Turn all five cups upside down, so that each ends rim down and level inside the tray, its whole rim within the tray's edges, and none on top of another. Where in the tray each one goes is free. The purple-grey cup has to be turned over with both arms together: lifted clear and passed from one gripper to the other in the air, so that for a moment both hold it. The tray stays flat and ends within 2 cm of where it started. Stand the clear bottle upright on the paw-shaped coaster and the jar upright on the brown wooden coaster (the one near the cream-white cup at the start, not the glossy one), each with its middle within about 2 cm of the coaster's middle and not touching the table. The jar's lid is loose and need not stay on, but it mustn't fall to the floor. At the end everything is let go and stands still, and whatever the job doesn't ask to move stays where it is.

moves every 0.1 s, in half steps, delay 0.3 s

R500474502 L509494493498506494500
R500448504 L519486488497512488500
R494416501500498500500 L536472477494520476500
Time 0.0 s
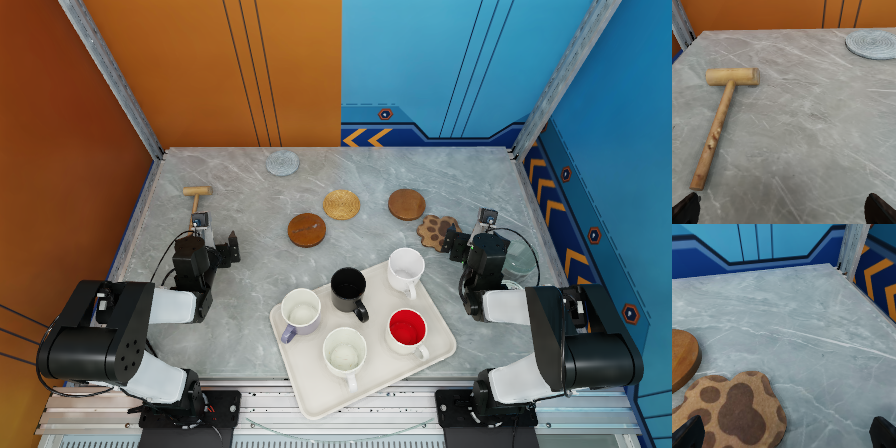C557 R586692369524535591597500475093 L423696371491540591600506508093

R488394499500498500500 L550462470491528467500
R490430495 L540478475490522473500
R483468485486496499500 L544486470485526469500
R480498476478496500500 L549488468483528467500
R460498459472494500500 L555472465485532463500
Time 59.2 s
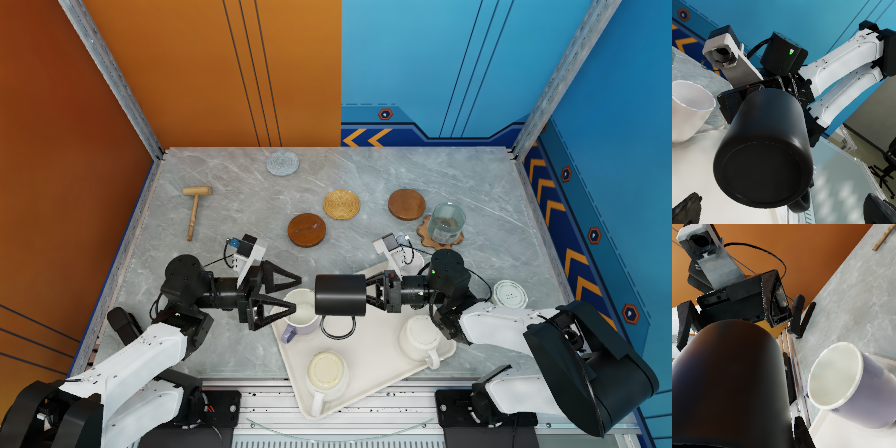C557 R506671321400505502505580560008 L483660315600501498499441419092

R501494506
R501498506
R501500506
R501502506
R501502506
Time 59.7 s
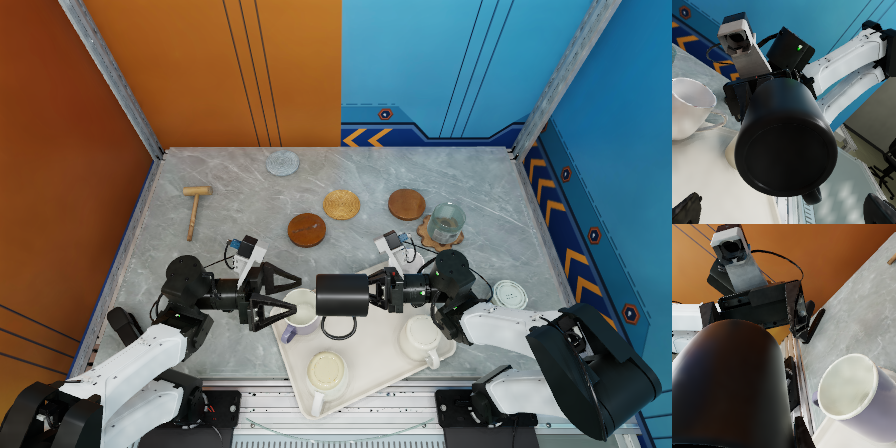C557 R506668320400502501502576565008 L483660315600501498499441419092

R501502506
R500502504
R498502504
hold
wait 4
L506498499
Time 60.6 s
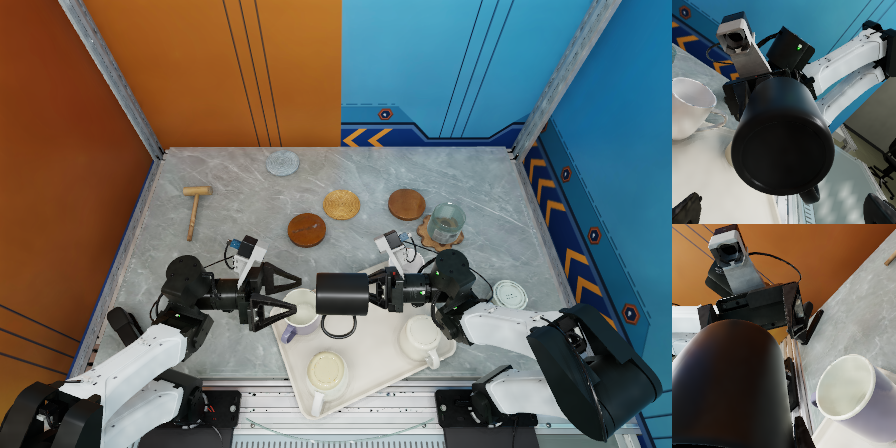C557 R506668321400502502503577564008 L483660315600501498499441419092

L512498499
L518498498
L520498502
L519496506
L519496508
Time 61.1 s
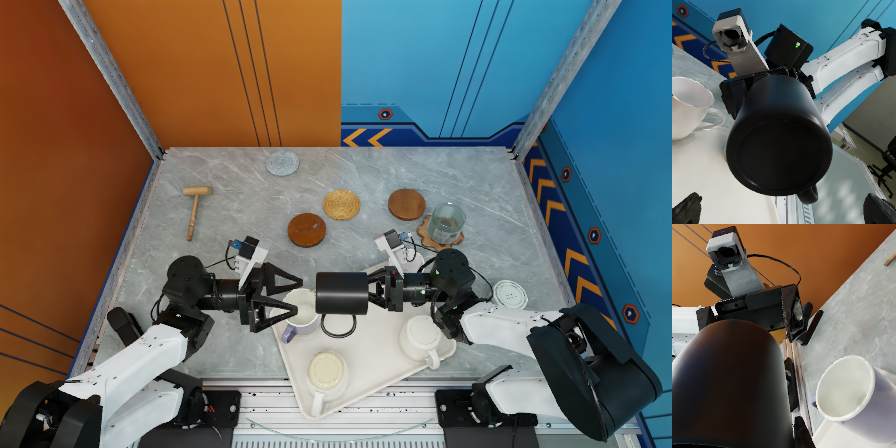C557 R506668321400502502503577564008 L484660314600501497498441419092

L521494510502494500500
L515494511502494500500
L515494513502494500500
L517494513
L521494512
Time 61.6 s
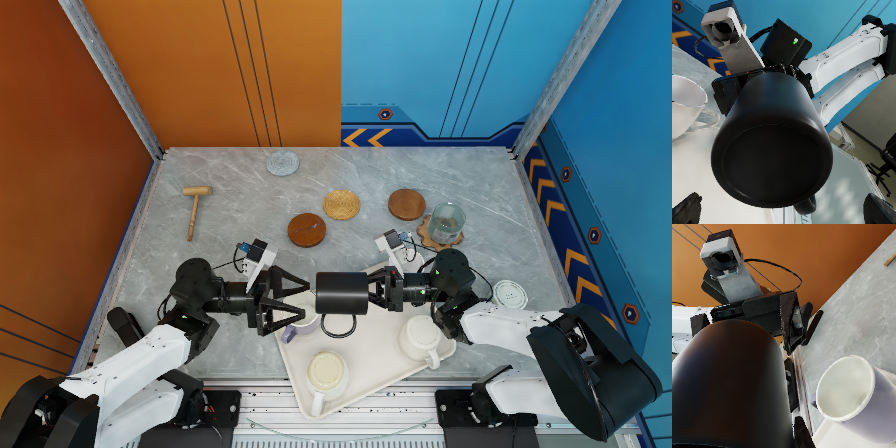C557 R506668321400502502503577564008 L487661313600501497498441420092

L523492512
L521488514
L523482514506496498500
L523480516508496497500
L523480516508496497500
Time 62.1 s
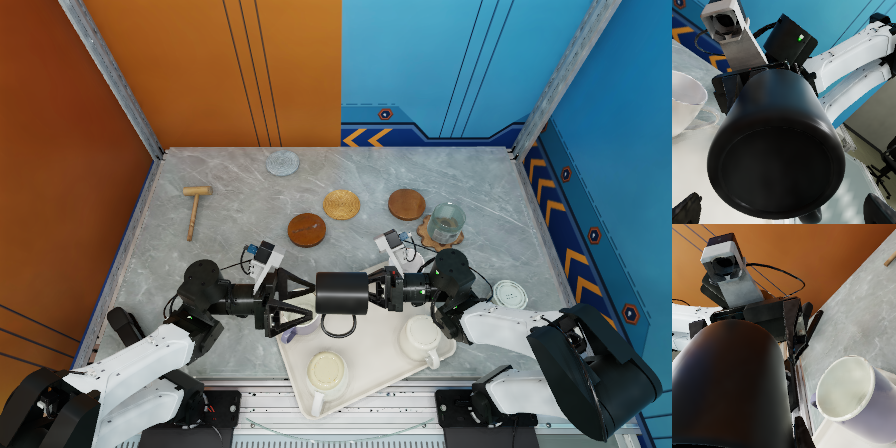C557 R506668321400502502503577564008 L490663312600503498500439421092

L519480516508496497500
L519480514508496495500
L521480514508498495500
L523480512508498495500
L523478514508498495500
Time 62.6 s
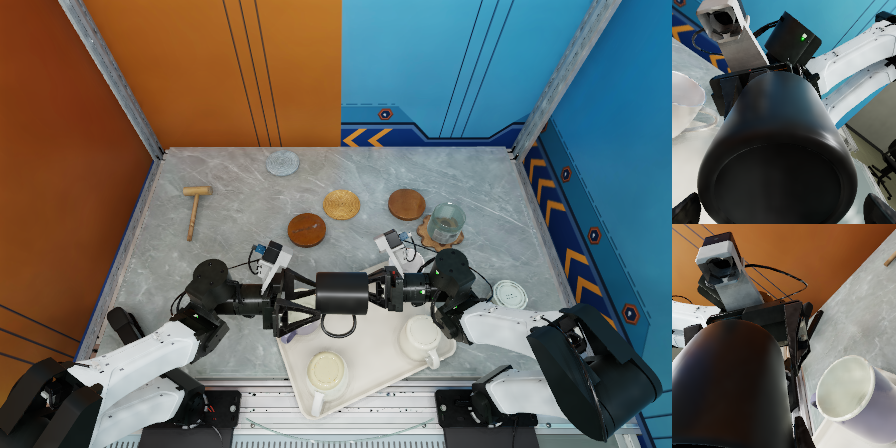C557 R506668321400502502503577564008 L493663313600503498501439421092

L525476514508498495500
L525478514506496496500
L525480514506496496500
L525480512506496496500
L519478514506496496500
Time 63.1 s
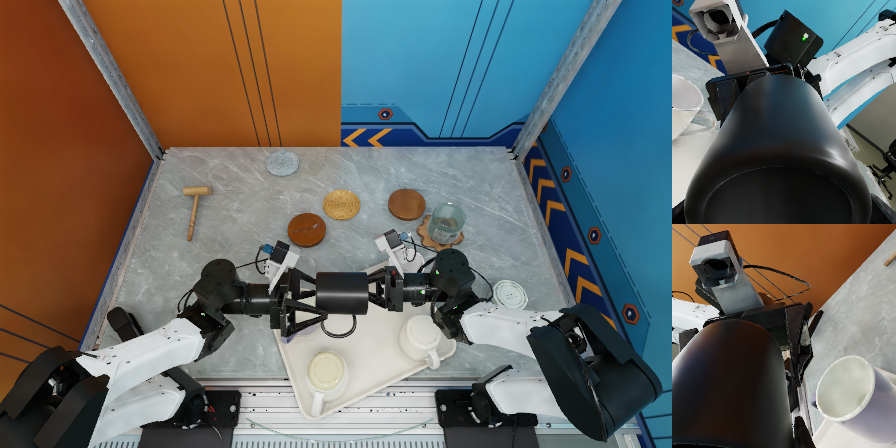C557 R506668321400502502503577564008 L497663313600504498500439421092

L515478515508498495500
L509478515506498496500
L509480513506498496500
L507480511506498496500
L507480511506498496500
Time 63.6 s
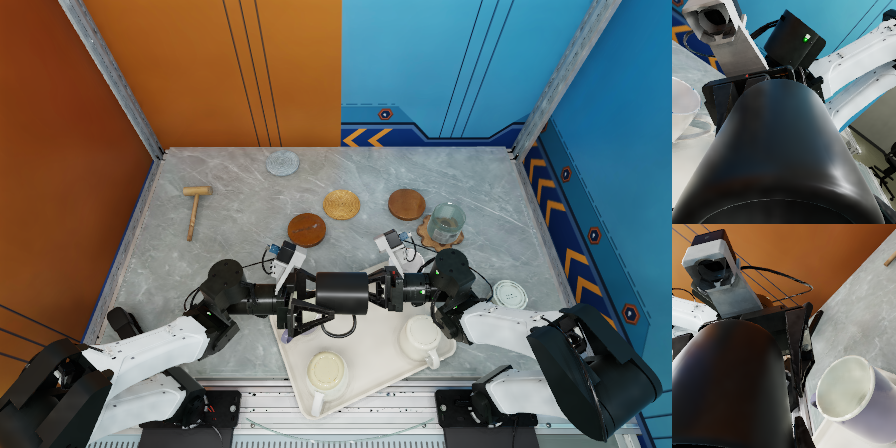C557 R506668321400502502503577564008 L499663313600504498501439421092

L507482509506498496500
L504490506
L502496502
hold
hold
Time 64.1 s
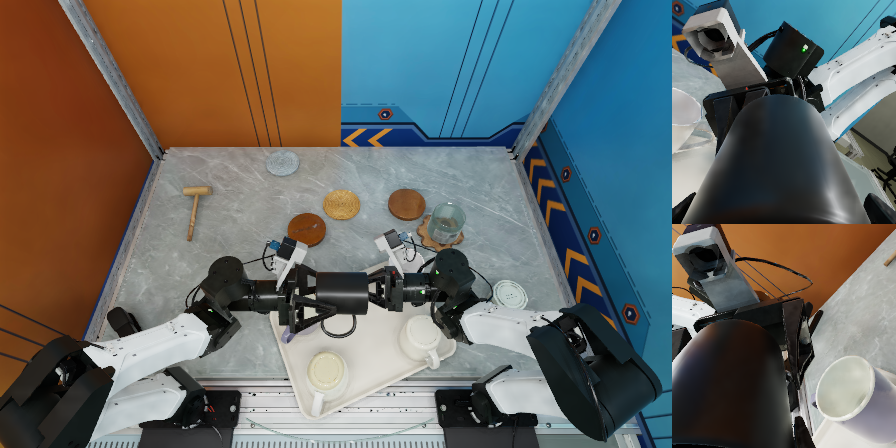C557 R506668321400502502503577564008 L500661314600502500501441419092

L500500498500502500460
L500500498498502500460
L500498498500502500460
L500498498500502500460
L500498498500502500460
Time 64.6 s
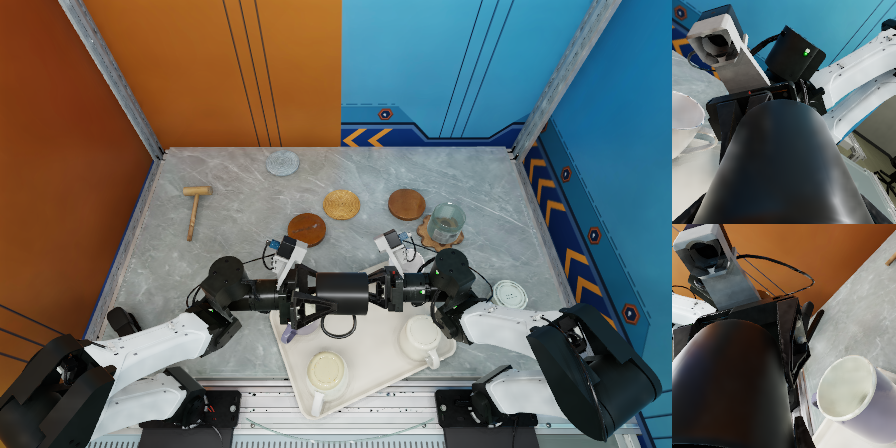C557 R506668321400502501502577564008 L500661315600502501502442419078

R500502500500500500523
R500502500500500500523
R502502500500500500518
R502512498 L500490498
R502518496494500497500 L500486498506500496490
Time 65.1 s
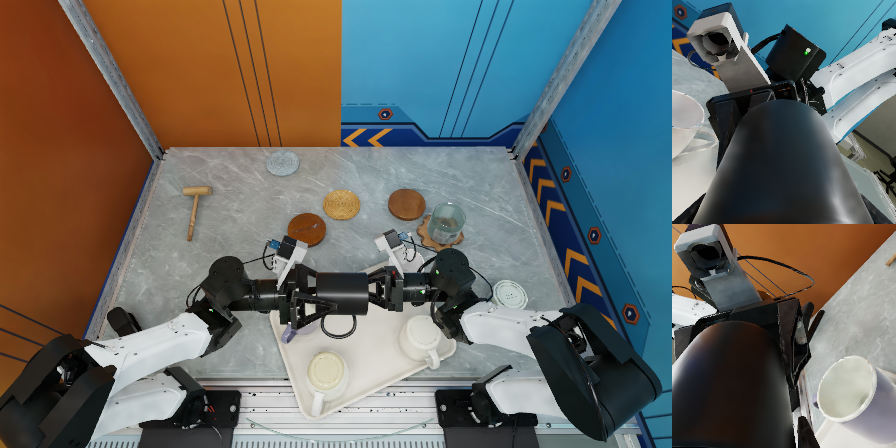C557 R506666321400501502502575566030 L500662315600503500502440420078

R502518496494500497500 L500486498506500496490
R528516498494500495500 L500486500506500496490
R554516497494502495500 L500486500506500496490
R578518497493506489500 L502488498504500500490
R586518491493506485500 L506490498502498506490
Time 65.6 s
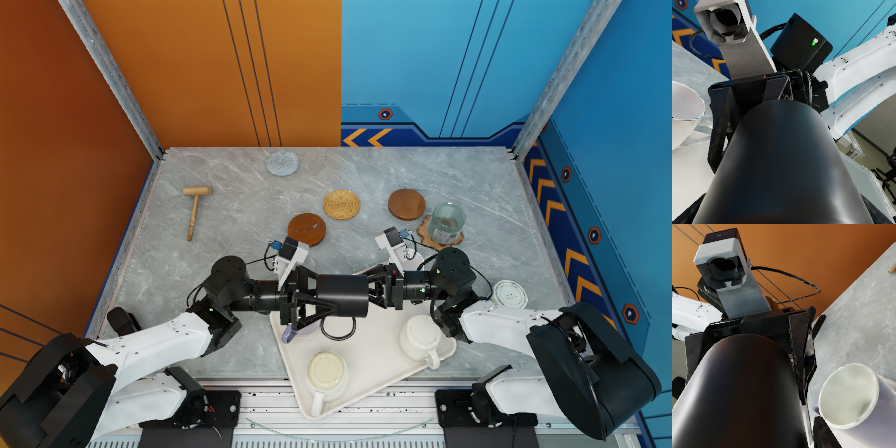C557 R506666322400501502502575566030 L500662315600504500502439421078

R581520485491504483500 L508492495503498510490
R577534480480508474500 L511500493500496520490
R572540478473510468500 L514516495495492533490
R572538474471514464500 L514528495491490541490
R576544468467518461500 L512538497490488543490
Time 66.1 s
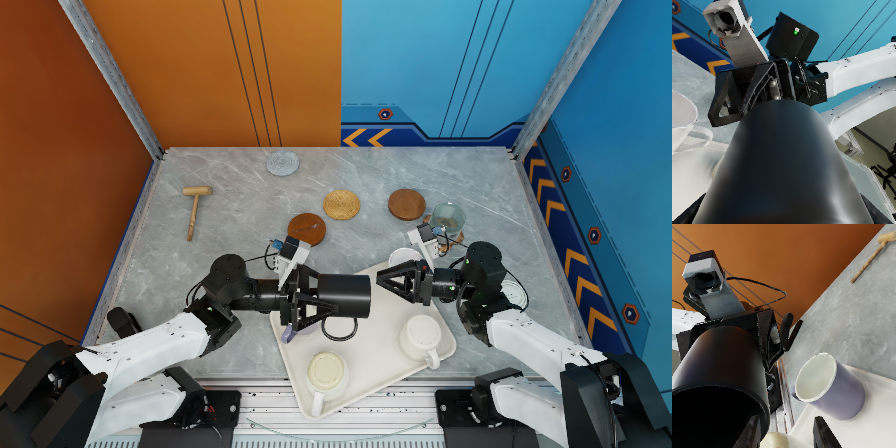C557 R524667326402508515516575564030 L501658313600504498501442418078

R579548463464520459500 L510546495488486549490
R579546459464522457500 L509552493486486553490
R577544457466520459540 L509546489489486557490
R571542458466518459540 L507542491491486557490
R571536462469520460540 L507546491491486559490
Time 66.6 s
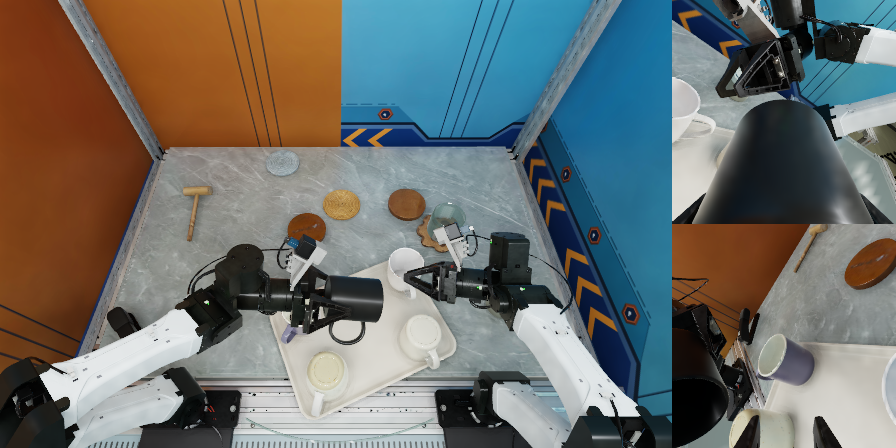C557 R539670328410532530544575549030 L506658310597525501515442420078

R569532466471520460524 L505556492489486563490
R570530470471522462515 L501560492489486563490
R570528472471522462500 L497556490489486563490
R572526476471522462500 L495552490491486563490
R572524478473524462500 L495546488491486563490
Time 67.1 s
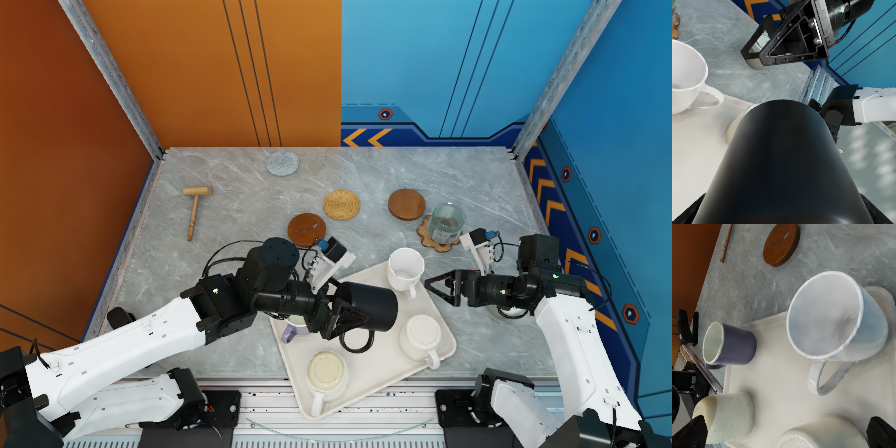C557 R555676326429559538569567527092 L512659307586551503534447423078

R575524480473524462500 L493546487491486561490
R575524480473526464500 L489546487489486563490
R577522482473528464500 L485548485489484563490
R577522482471530464500 L483546485489484565490
R577520482473530464500 L478546482489484565490
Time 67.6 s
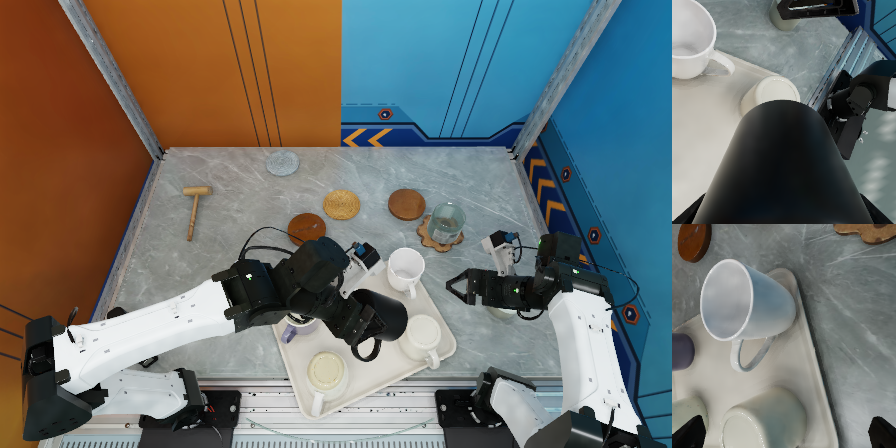C557 R570681325453579540587548506092 L517661304568573504551457425078

R579518483473532464500 L474546482492486567490
R555512485480524474500 L465544487493488555490
R553510488482522475500 L461542487492488553490
R549508492484520477500 L455540488494488553490
R550506494486520477500 L463534489494490551490
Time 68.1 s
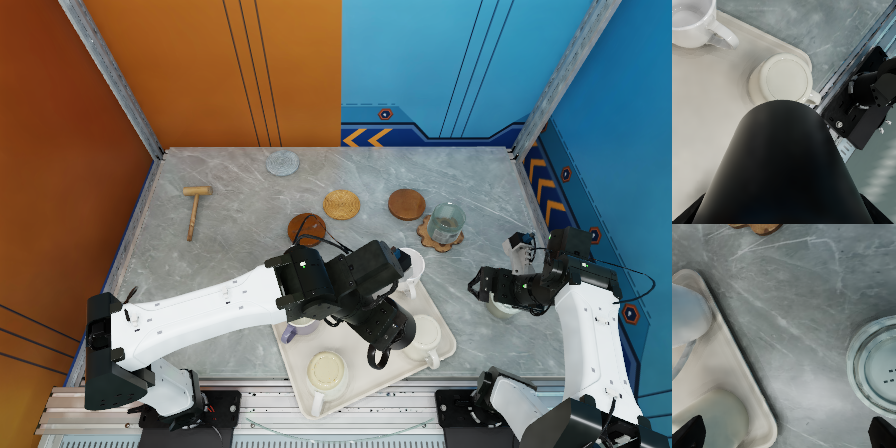C557 R584685324480592534595527485092 L523663301547588504563469429078

R538500495491516483500 L463534489496492545490
R532498495493514485500 L455536490496492543490
R528498496493512487500 L451534492496492543490
R526498496493512489500 L455532492497494540490
R524498496493510491500 L459532491497494540490
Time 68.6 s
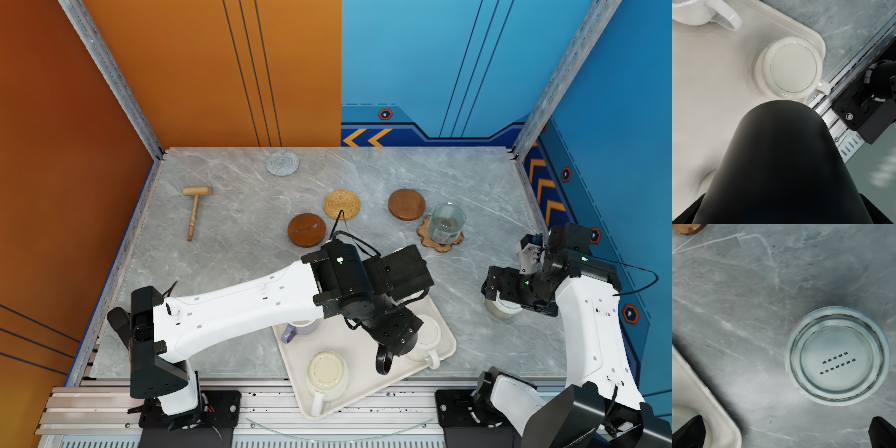C557 R592687324495596528596512474092 L524664300533594503570477432078

R522496496495510490500 L457534490497494540490
R522496498495510490500 L455532492497494540490
R520498496495510490500 L453532492497494538490
R516498497496508494500 L451530494497496536490
R510496497498504496500 L449528494497496534490
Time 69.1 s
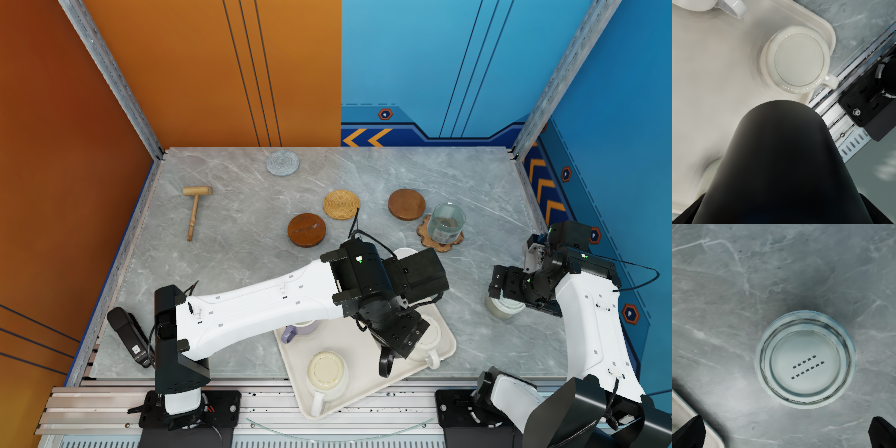C557 R596688324503597525595505468092 L526665299526597502572482433078

R504494496 L451528494499496532490
R502494496 L451528496499496530490
R500494496 L453528496498498528490
R500494496 L455526496498498526490
R500494496 L462518497498498522490
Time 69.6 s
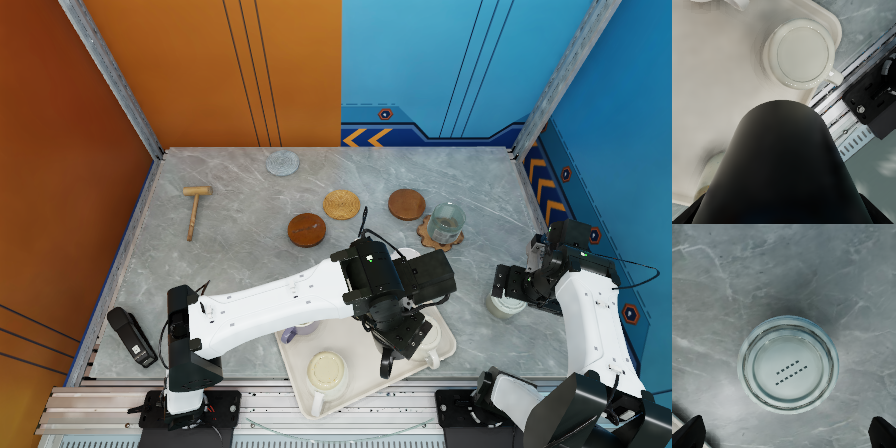C557 R598689324507597524594501466092 L525665298521598502574485434078

R498496494 L470512497499498516490
R497500492 L478506496499500512490
R495500492 L486502497499500506490
R498500494 L494502497
hold
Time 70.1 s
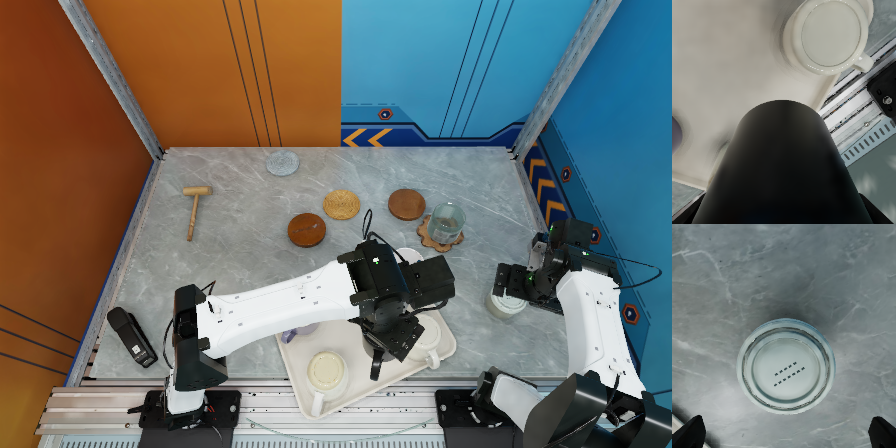C557 R599688324507597524594501465092 L520668298511599502576493435078

hold
hold
hold
R502508506 L502520498498500504490
R503518512 L500540498497500508490
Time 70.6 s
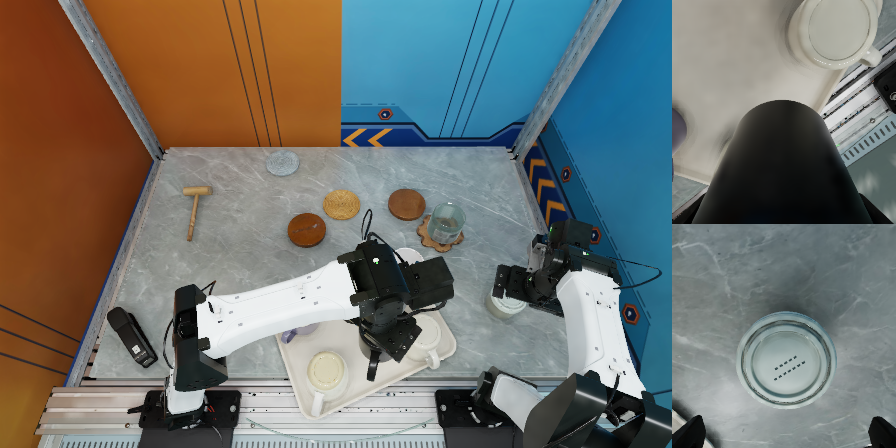C557 R599688323507597523594501465092 L520668298510599502576493435078

R505532518 L498568498495500514490
R508546523 L498592498495500516490
R506548520 L502578498497500512490
R506560520 L504578500497500508490
R506566524 L506576499498500504490
R506562520 L504566500
R506566520 L502570500
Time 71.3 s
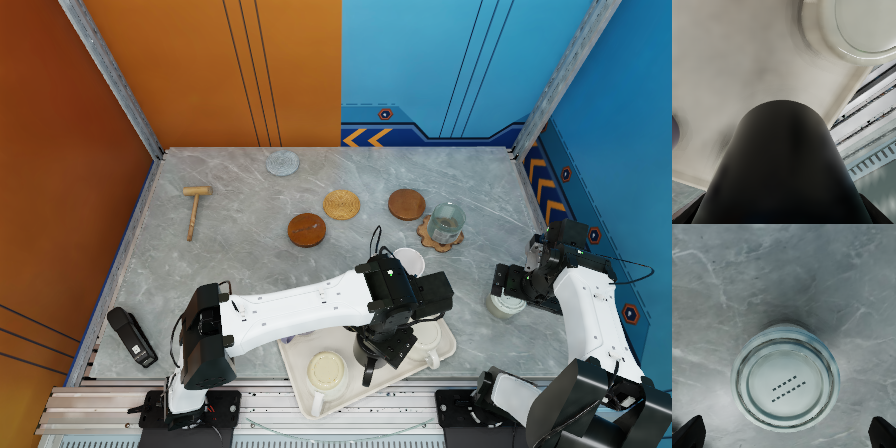C557 R600693326507597523594501465092 L519682298501600499576499435078

R506566522 L506568501500500500490
R504570520 L504564502
R503568516 L504558502
R503554516 L504548500
R503546514 L502540500
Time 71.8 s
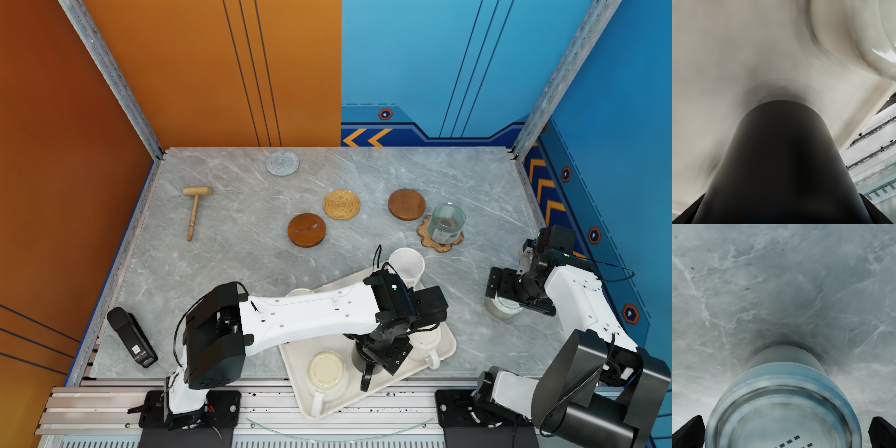C557 R601704329507597522594502465092 L519695298498600499576501435078

R503536510 L500530500
R500532504 L498526500
R498526500500500500460 L494526499498500504515
R496522496498500500460 L494524499498500504515
R494522495496500502460 L494524499498500504514
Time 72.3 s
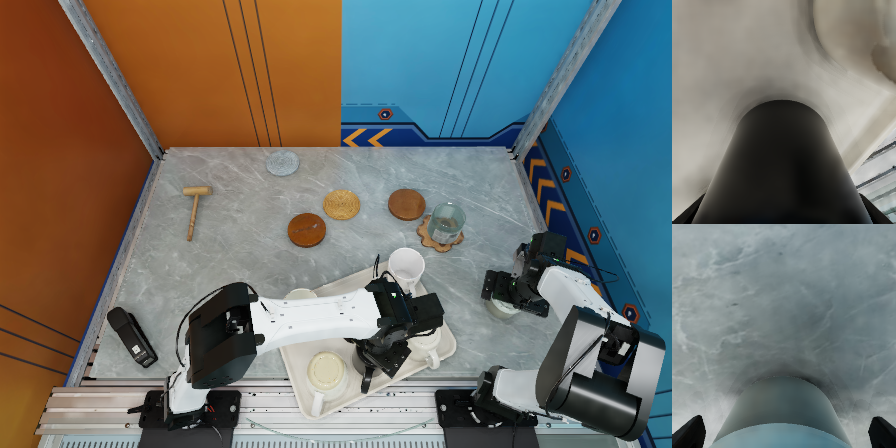C557 R602710331507597524594501465092 L519700298499600499576500435078

R493520493496500502460 L490524497
R493520493496500502460 L488524497499500506500
R493520493496500502460 L486524497497500506500
R496496494 L488508497499500506500
R496470494 L494488499
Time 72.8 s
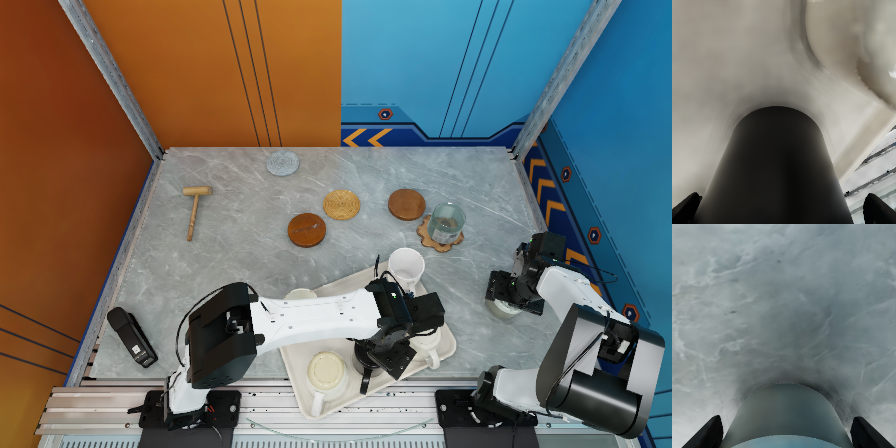C557 R602710332508597525593501464072 L520700298501600499576499435092

R496440494 L498468500
R496412498 L500454500
R498394502 L500444500
R496420496 L496456498
R489420489 L490448499
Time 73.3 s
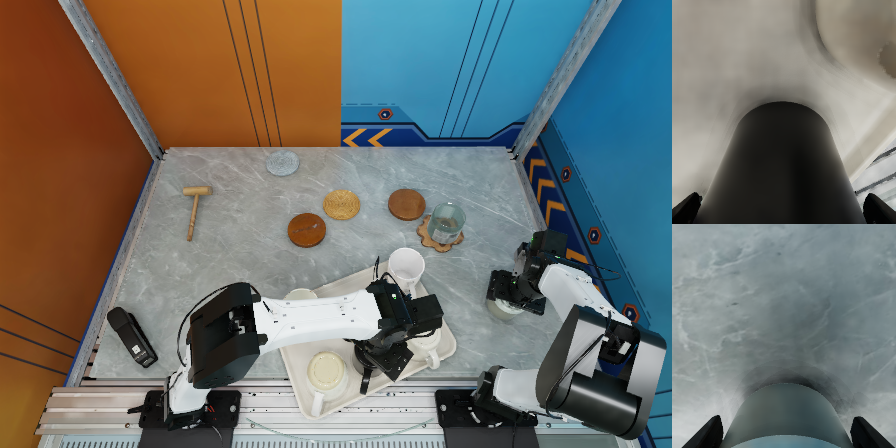C557 R602705331507597523593502464072 L520700298499600499576500435092

R483408487494496502490 L488438499
R482408500496494502490 L488432503
R479418510500492500490 L484434503
R465450519498488500490 L476446506
R457466532496484500490 L474450506
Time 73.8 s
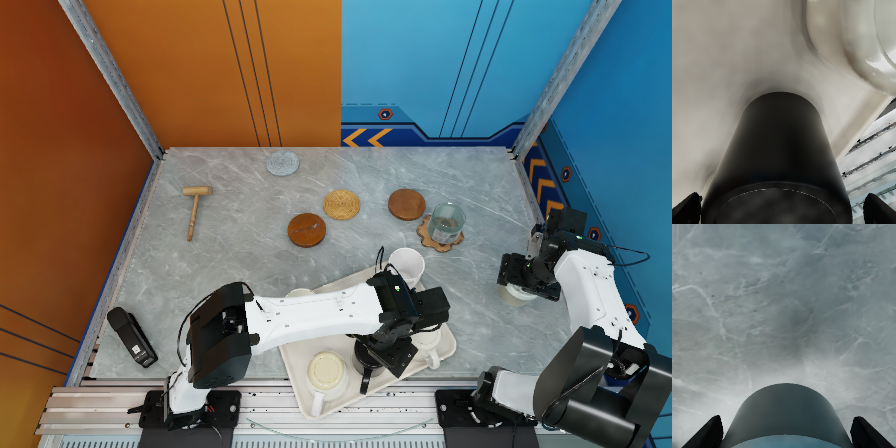C557 R602688334508597525594502465072 L520692298499600499576500435092

R450478554498482500490 L477454508
R451484566502482500490 L479452512
R452486572504482500490 L481450514501500494500
R468486553506488499490 L487450513501500492500
R471482563508488497490 L483450513501502492500
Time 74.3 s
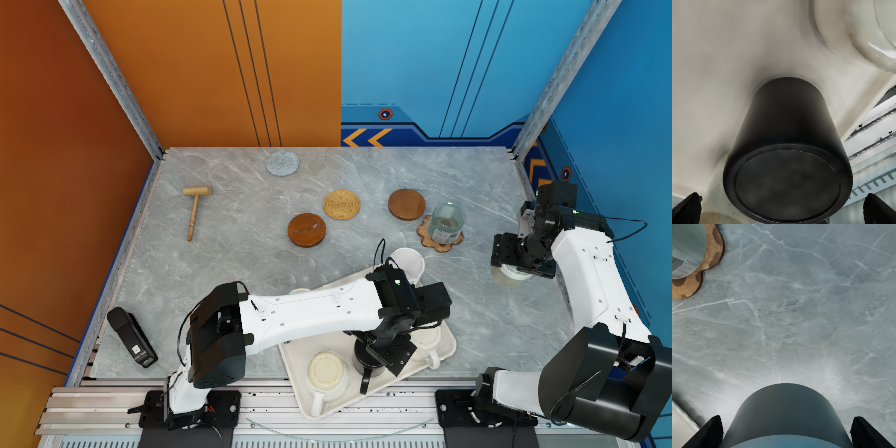C557 R594682342504597525597502476072 L517689298495600498576502435092

R466482569510486497490 L481452514501502492500
R453482584510482497490 L477452516501502492500
R465486565510486499490 L479456512501502492500
R467486565510486499490 L469460515501502494500
R464484569510486499490 L459466517
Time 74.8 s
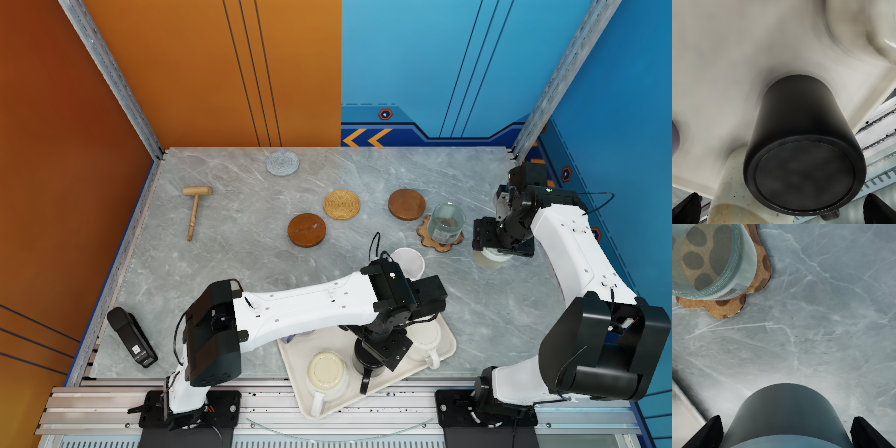C557 R586682354502597526599502486072 L516687300496600498576502435092

R453482584512480499490 L452468522
R459484566510484499490 L463470519
R461486563510484499490 L465470519501502494460
R460484570510482499490 L463472519501502494460
R449484585510478499490 L456474524501502494468
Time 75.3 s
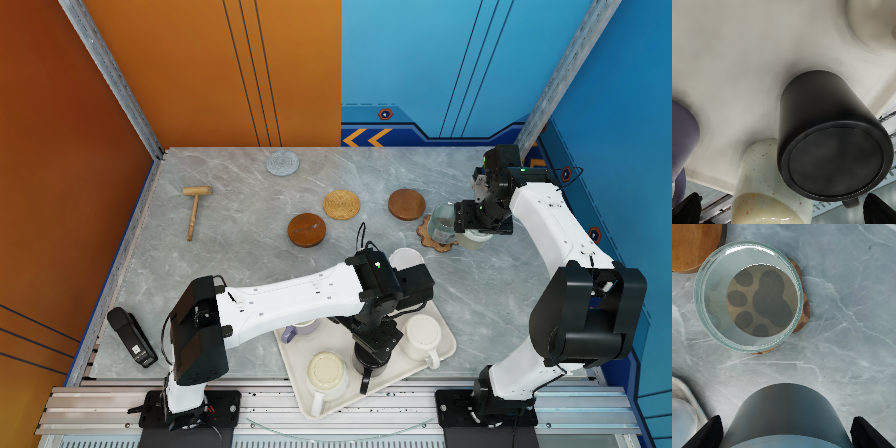C557 R578682366499596528600502496072 L510685303496600498577502436092

R459488564508480497490 L468472521501502492488
R459488560508480497490 L470472521503502492494
R459486564508478497490 L470476521503504492500
R448484579508474499490 L460478523503504492500
R459490558506478499490 L470476521503502492500
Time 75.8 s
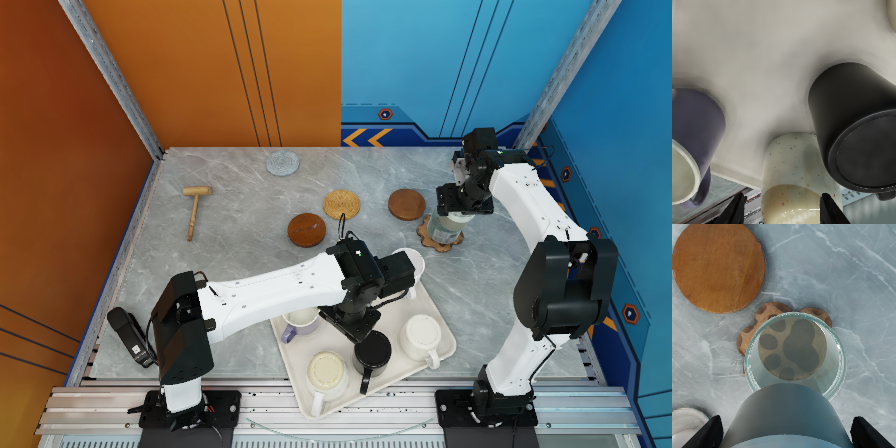C557 R572682377497595531600502504072 L504684306496600497577502436042

R456494550502478500490 L470474521503504492500
R454494552502478498490 L470474521503504492500
R448490569504476500490 L462478521503504492500
R454494550504478500490 L469476519503502492500
R461496535500480500490 L475476514503504492500
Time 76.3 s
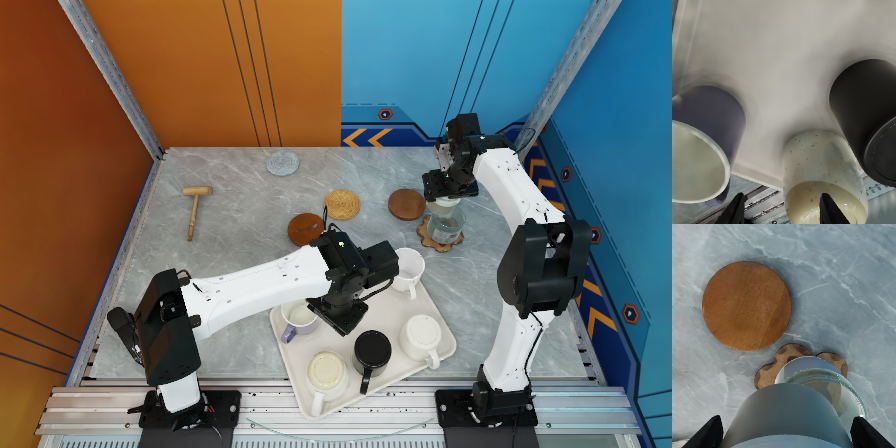C557 R565681391495594535599500514072 L498684310496600497577501436042

R466496527500482500490 L479478514503504492500
R466494531500482500490 L477480512503504494500
R466498525500482500490 L479480512503502494500
R469500519498484500490 L483478509503502492500
R473500512498486500490 L485478507503502492500
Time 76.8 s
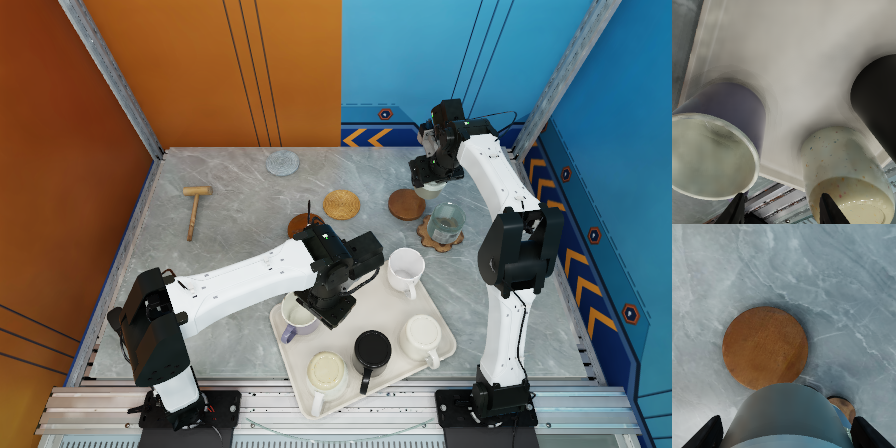C557 R558680401492593537597499523072 L493683313496600497576501436042

R477500512498488500490 L485480507503502492500
R477498510500488500490 L487480507503502494500
R477500510500488500490 L487480507503502494500
R475500510500488500490 L487480507503502494500
R479500508500488500490 L488480505503502494500
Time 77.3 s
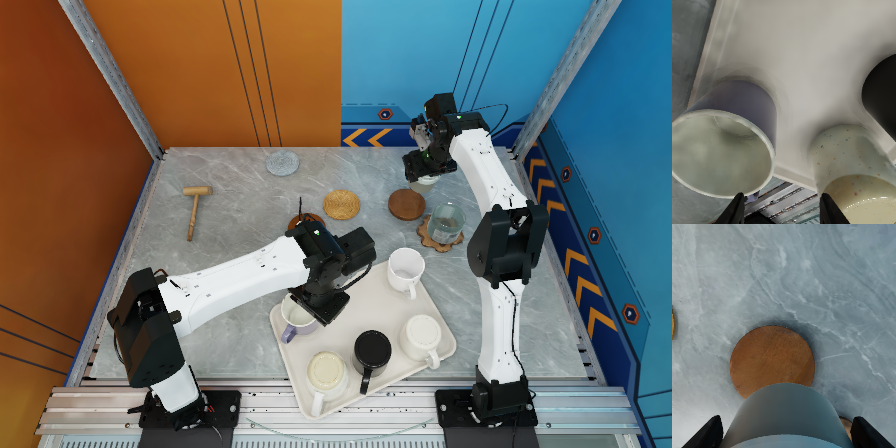C557 R556680406491593537596499527072 L491683314497600497576501435042

R482500503500490500490 L490480505503502494500
R486500497498492500490 L492478503503500494500
R486498499498492500490 L494480502503500494500
R486498499500492502490 L494480502503500494500
R486500499500492502490 L494480502503500494500
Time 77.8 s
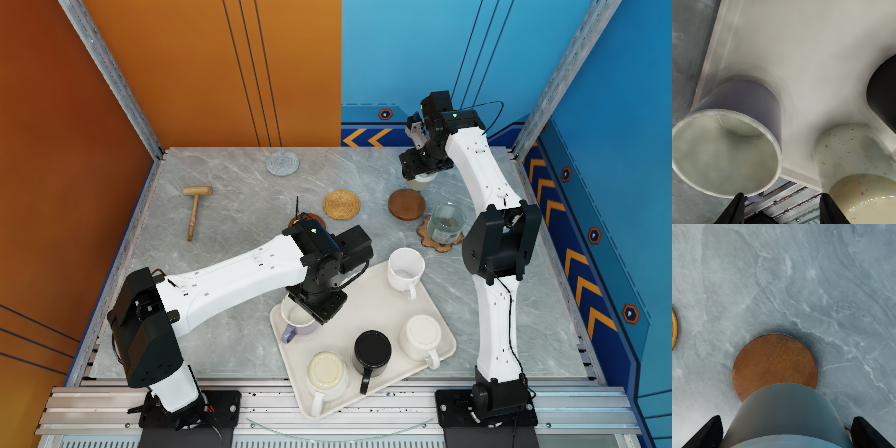C557 R554681407490593537596498529072 L490683314496600497576501435042

R488502497498494500490 L494482502503500494500
R492502499 L496488500
R496500498
hold
L500504498
